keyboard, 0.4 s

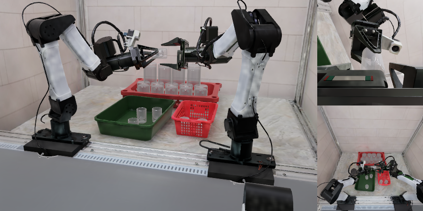R 21 200 1162, -95 6 32, 4 -96 29, 71. L -12 194 1166, 97 -23 5, 7 50 86, 40. Camera 489, 0 33 94, 100 0 0

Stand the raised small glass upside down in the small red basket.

R> x1 L> x11
